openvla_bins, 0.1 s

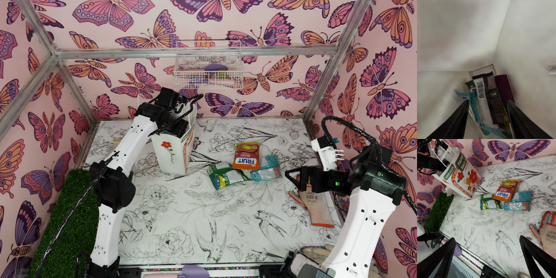R 270 101 667, -53 -7 85, 85 1 53, 94. L -127 -50 939, 18 12 98, 89 41 -22, 58. Camera 898, 0 -63 -78

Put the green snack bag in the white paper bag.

128 128 128 128 128 128 255 127 126 125 130 126 126 157
